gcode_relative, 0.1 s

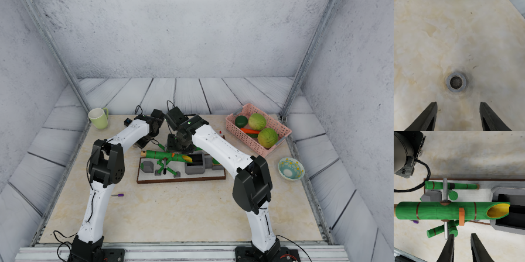R 364 22 185, 28 32 -91, 7 -95 -32, 20. L 514 226 65, 34 54 -77, 87 -49 4, 54. Camera -127 -64 881, 65 0 -76, -1 -100 0

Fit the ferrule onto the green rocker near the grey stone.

T1 G91 G1 X0.0 Y0.0 Z0.0 A0.0 B0.0 C0.0 S19.6
T2 G91 G1 X1.8 Y-0.7 Z-2.4 A0.4 B-0.4 C0.5 S54.3
